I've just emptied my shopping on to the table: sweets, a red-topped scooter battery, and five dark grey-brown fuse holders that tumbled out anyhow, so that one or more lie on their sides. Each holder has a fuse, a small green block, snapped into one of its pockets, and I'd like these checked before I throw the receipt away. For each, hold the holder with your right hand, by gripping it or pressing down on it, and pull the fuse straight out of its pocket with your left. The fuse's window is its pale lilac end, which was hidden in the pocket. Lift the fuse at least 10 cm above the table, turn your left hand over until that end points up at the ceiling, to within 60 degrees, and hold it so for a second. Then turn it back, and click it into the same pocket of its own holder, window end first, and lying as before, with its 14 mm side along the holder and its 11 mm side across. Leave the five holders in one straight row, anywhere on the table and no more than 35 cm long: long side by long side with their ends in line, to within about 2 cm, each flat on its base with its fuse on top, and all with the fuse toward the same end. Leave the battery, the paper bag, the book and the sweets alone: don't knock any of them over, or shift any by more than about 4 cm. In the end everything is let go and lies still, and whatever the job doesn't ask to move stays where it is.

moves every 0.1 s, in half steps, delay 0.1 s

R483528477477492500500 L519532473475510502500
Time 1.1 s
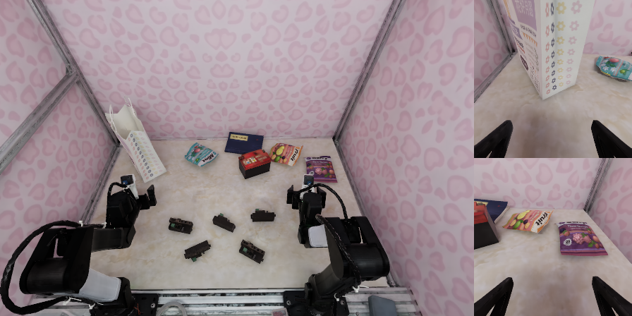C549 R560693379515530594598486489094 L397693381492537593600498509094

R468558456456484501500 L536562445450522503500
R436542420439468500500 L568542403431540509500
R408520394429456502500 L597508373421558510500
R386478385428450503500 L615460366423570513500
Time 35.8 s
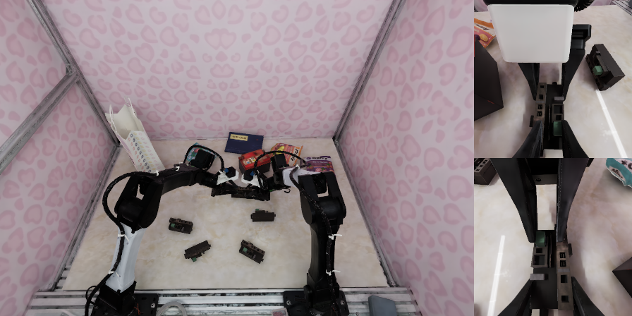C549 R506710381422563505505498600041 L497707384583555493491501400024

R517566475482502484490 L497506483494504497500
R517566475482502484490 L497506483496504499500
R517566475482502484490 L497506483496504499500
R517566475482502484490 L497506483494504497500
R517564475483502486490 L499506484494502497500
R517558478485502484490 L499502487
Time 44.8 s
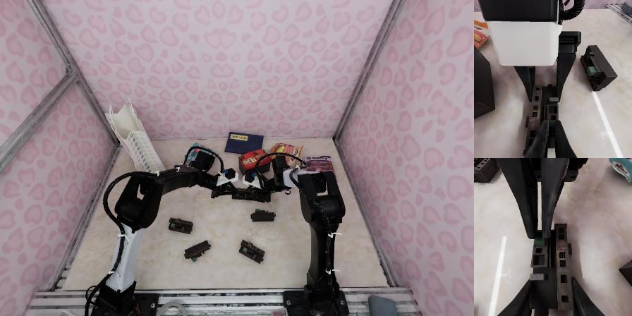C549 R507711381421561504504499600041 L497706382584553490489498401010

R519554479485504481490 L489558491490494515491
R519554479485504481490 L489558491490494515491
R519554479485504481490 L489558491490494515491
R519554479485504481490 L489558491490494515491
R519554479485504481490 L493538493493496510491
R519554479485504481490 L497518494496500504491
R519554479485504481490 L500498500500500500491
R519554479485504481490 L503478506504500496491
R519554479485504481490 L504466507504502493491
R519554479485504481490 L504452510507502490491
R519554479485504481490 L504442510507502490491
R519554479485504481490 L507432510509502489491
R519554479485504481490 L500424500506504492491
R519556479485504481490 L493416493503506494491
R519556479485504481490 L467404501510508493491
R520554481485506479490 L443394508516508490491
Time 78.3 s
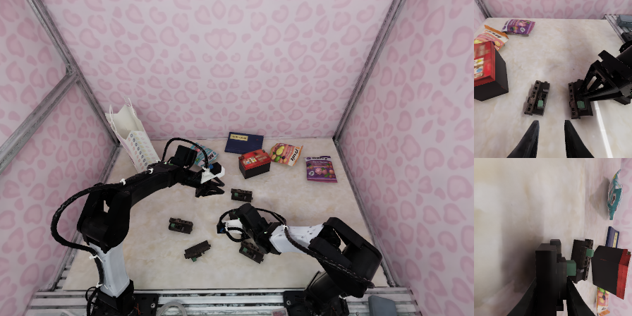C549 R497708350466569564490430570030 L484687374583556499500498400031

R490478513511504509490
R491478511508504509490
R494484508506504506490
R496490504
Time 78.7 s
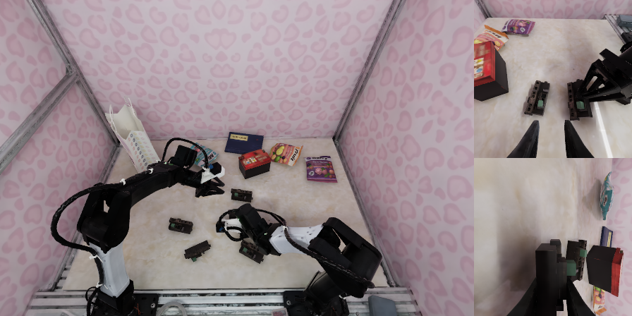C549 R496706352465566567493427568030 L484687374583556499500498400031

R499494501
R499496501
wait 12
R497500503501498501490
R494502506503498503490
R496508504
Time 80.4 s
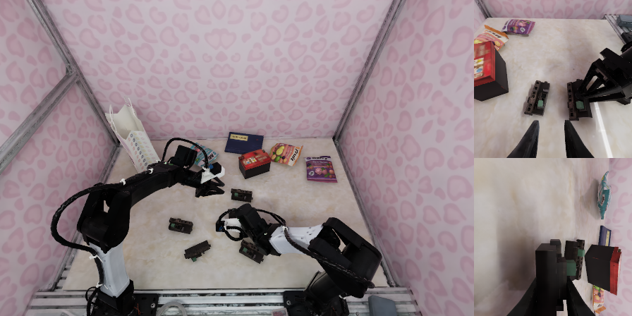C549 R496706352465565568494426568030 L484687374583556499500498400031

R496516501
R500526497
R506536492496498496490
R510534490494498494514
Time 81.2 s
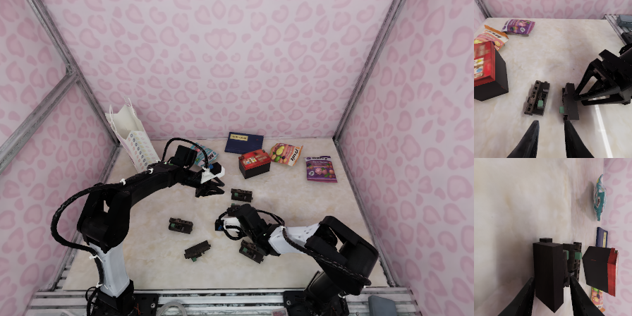C549 R495706353463562569496425566042 L484687374583556499500498400031

R546528450483504483500
R542508429476492481500
R534490417469482480500
R521490415441466491508
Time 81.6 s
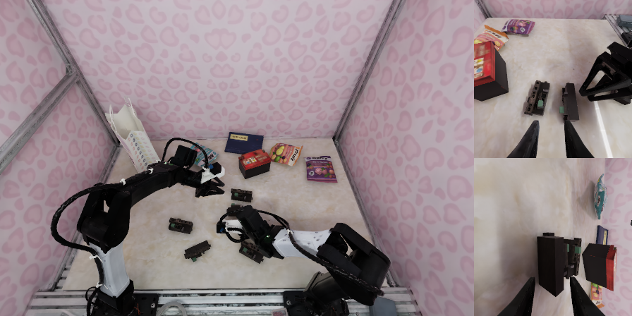C549 R498700346462567564493428569043 L484687374583556499500498400031

R507494418414454500508
R501492443391452528516
R504490452373452550512
R508512465379462567516
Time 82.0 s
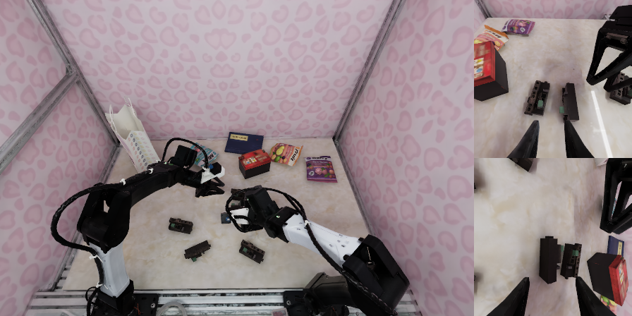C549 R500690350447577536492453588061 L484687374583556499500498400031

R506520469390472579510
R506538463420484561508
R506542472443494542500
R498526469466494525500
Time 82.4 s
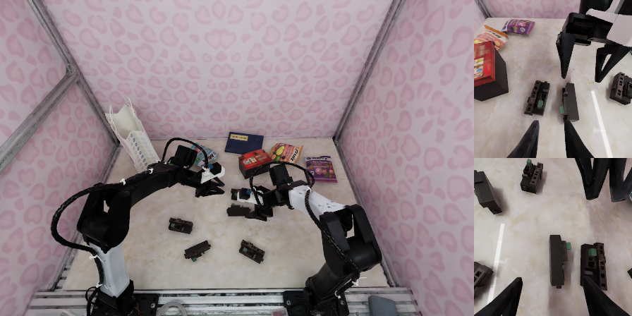C549 R505695355425566505498490599073 L484687374583556499500498400031

R492514469477492517500
R492508469481492512500
R496510470481494510500
R498512472483494508500
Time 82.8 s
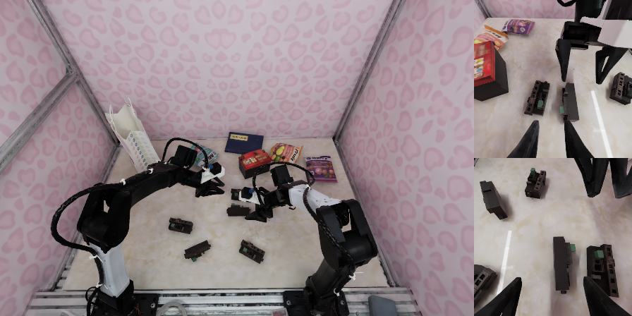C549 R505695355423564503497492600073 L484687374583556499500498400031

R498512472483494508500
R499512473484496507500
R499510476487496504500
R500510480490498501500
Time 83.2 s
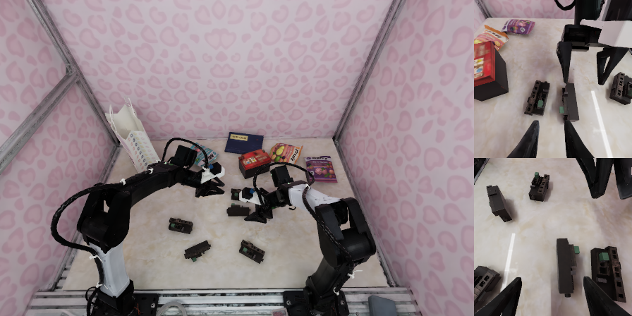C549 R504695353421561499496496600073 L484687374583556499500498400031

R503508486492498500500
R503508492
R501504496
hold
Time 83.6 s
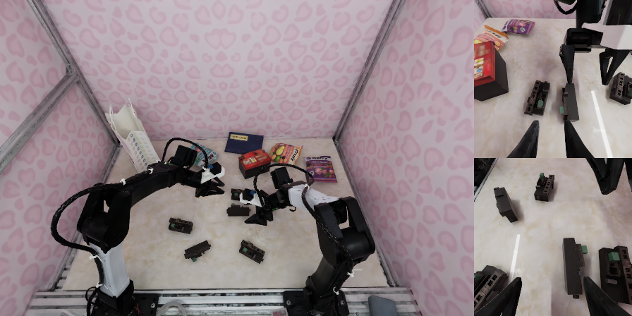C549 R504696351421561496495500600073 L484687374583556499500498400031

hold
hold
R498512513499504484500
R495524524499508470500
R477526553506508460490
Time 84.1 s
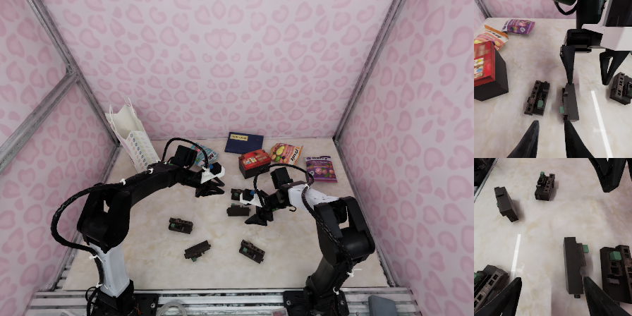C549 R504698352424565496495501600071 L484687374583556499500498400031

R456520576515506455490
R459526570516504468493
R472536552516504479500
R495540524507504487500
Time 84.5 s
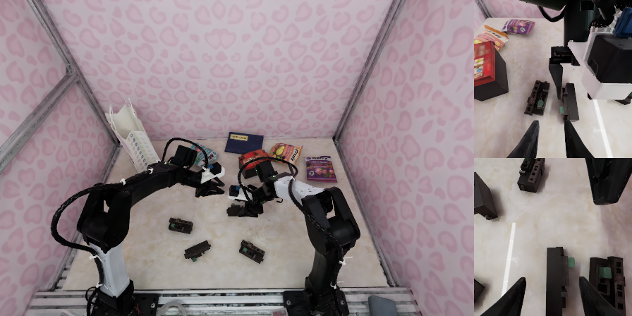C549 R496701359433574497493498600062 L484687374583556499500498400031

R498532513503502492500
R500518508503502494500
R500512508506502494500
R498506510507502496500
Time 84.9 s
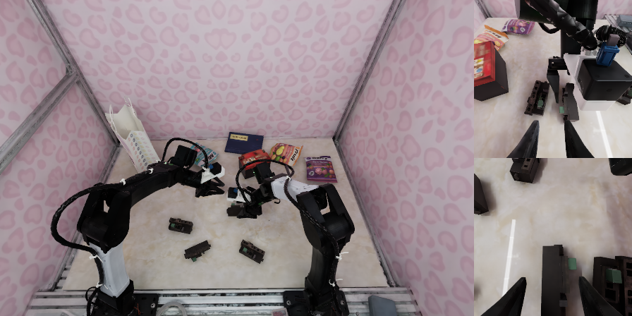C549 R496704359434575496493499600062 L484687374583556499500498400031

R498506510507502496500
R498504513507502496500
R498504513507502496500
R498504510506502497500
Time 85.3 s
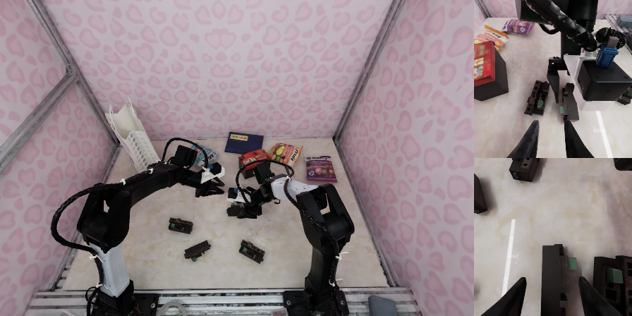C549 R496705360435576498493497600062 L484687374583556499500498400031

R498502507
R501502504
hold
hold
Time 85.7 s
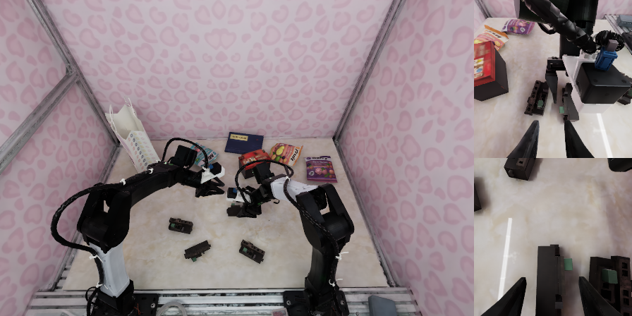C549 R496705360435576499494496600062 L484687374583556499500498400031

hold
hold
R500500500499500499460
R500500500499500499460
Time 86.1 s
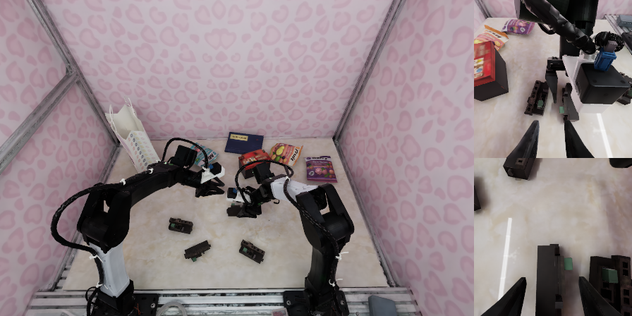C549 R496705360435576499494496600037 L484687374583556499500498400031

R500500500499500499460
R500500500500500500471
R499500499500500500471
R499500499500500500471
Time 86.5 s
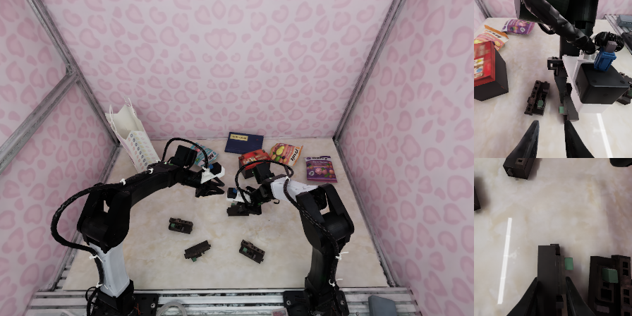C549 R496705360436577498494497600030 L484687374583556499500498400031

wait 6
R506476492496500496490
R512454483492500491490
R508420503509500494490
R500388528530498499490
R494382542568498504490
R489390547596498507490
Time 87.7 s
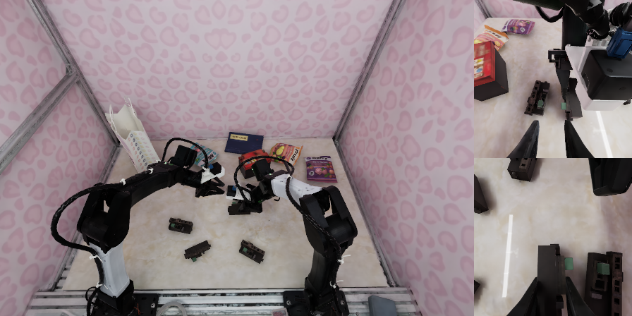C549 R497695361439578508494485599030 L484687374583556499500498400031

R494414523609500509490
R497426514614502512490
R496444515604506516490
R493450518597506520490
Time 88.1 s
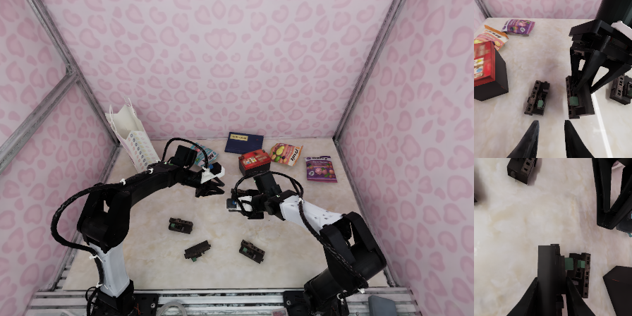C549 R498697352438569537491448585030 L484687374583556499500498400031

R488476525572506519490
R488500525549504516490
R488500528530502513490
R490504521517500509490
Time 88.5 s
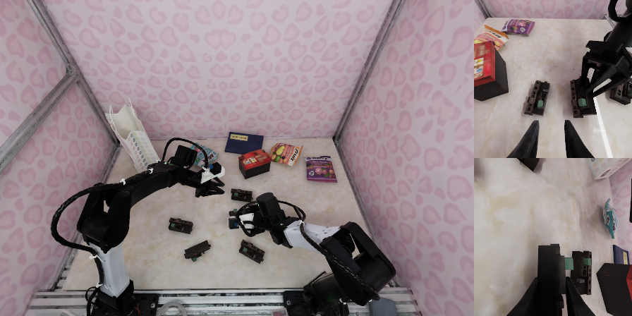C549 R499706349438564545492437578030 L484687374583556499500498400031

R490484521517500509490
R493476518515500507490
R494476517515500507490
R494476517513500507490
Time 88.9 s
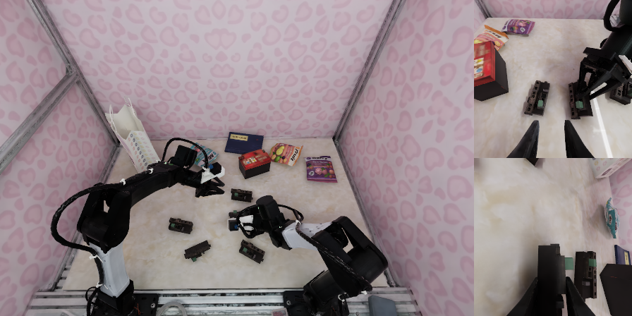C549 R499707350437562546493436577030 L484687374583556499500498400031

R494476517513500507490
R494476517513500507490
R493478515511500506490
R496480513510500504490
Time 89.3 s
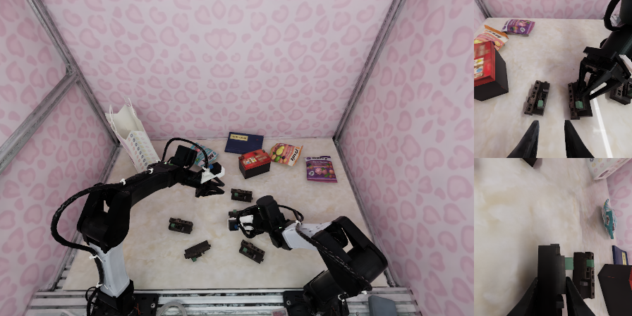C549 R498706351436560548494434575030 L484687374583556499500498400031

R497486508507500502490
R498490507
R500494503
R500496503
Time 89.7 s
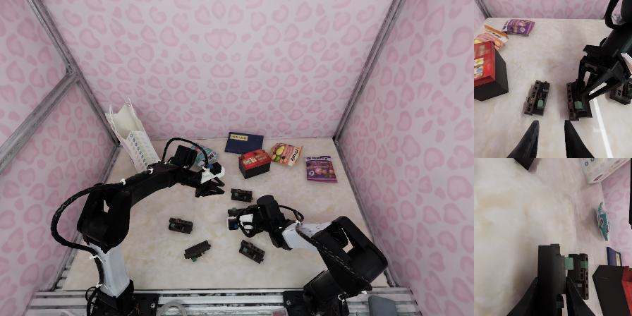C549 R498705351435558549494432573030 L484687374583556499500498400031

R500496503
R500496503
R500496503
R499496501
R499496501
R499496501
R499496501
R499496501
R499496501
R499496501
R499496501
hold
R499496501
hold
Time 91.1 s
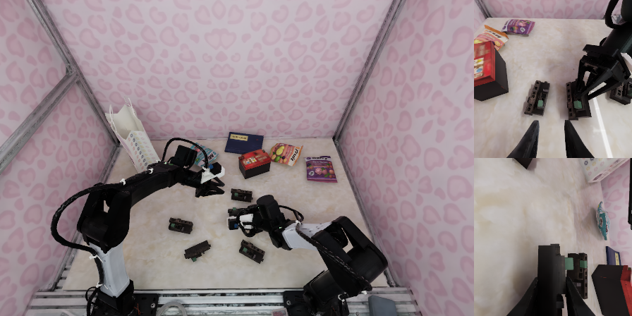C549 R498704352436558550494432573030 L484687374583556499500498400031

hold
hold
R499504501501500501490
R499506504503500503490
R499512504
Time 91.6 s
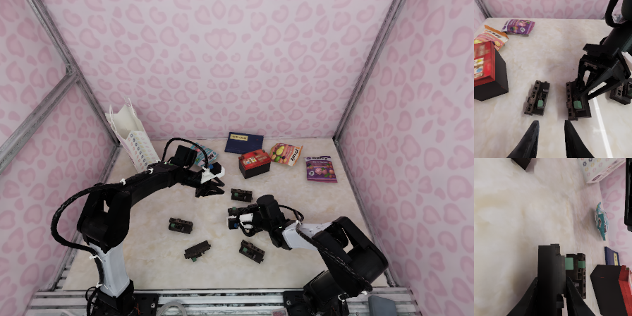C549 R498704352435557550495431572030 L484687374583556499500498400031

R499520501
R501530496497498500490
R504536490494498497490
R507532487494498497514
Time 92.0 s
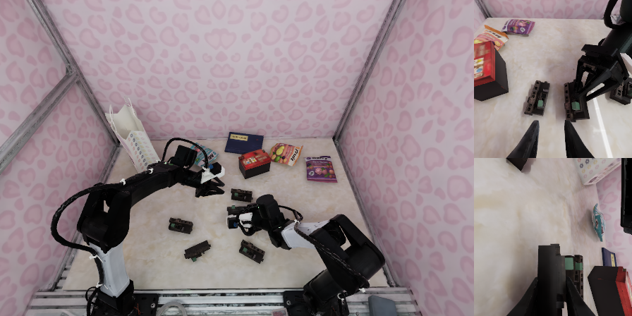C549 R497704353435556551496430571030 L484687374583556499500498400031

R506528486494498497512
R509526486494498497512
R512526483494498497500
R523530464487496493500
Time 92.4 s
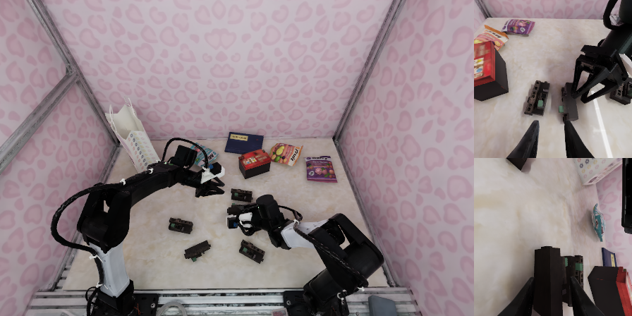C549 R497704353435556551496430571042 L484687374583556499500498400031

R533534445482492490500
R541516433476490490500
R545502426470490490500
R532494424451484492506
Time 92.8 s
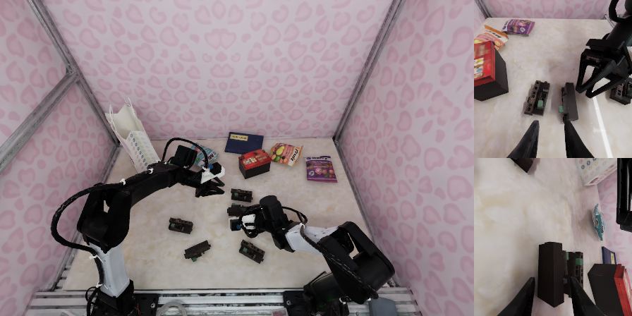C549 R501699348434557548494432573043 L484687374583556499500498400031

R521498424431480495506
R509500444402480508516
R505502451381480518514
R506526463377488525517
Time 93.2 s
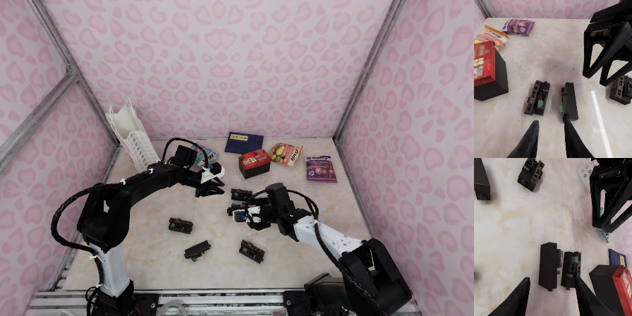C549 R503690351429564530492451587060 L484687374583556499500498400031

R503540466382492531511
R505552465412498524508
R506550472439500515500
R502534470462498509500
